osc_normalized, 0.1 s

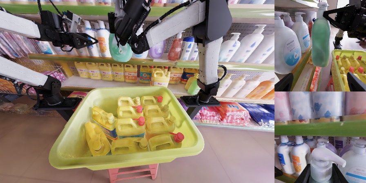R 196 58 534, 97 17 19, 18 -98 -5, 36. L 203 219 447, 6 -100 -7, -100 -6 2, 94. Camera -326 -5 495, 79 -5 -61, -5 -100 2

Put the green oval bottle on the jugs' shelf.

[-0.002, 0.001, 0.000, 0.000, 0.000, 0.000, 1.00, 0.000, 0.000, 0.000, 0.000, 0.000, 0.000, -1.00]
